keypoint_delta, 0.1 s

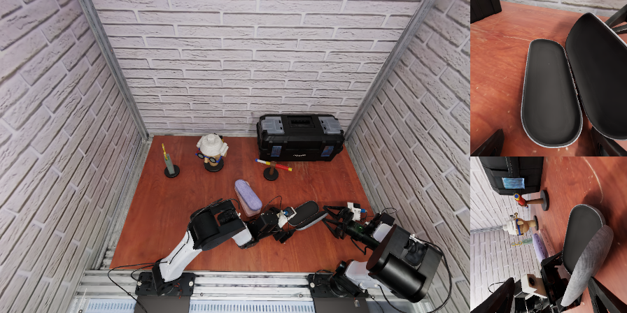R 378 804 348, -67 33 67, 20 94 -26, 77. L 239 888 354, 80 43 42, 47 0 -88, 88. Camera 900, 1 78 62, 100 -2 0

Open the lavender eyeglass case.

R498472490499484500488494496 L477470488503496497499496505
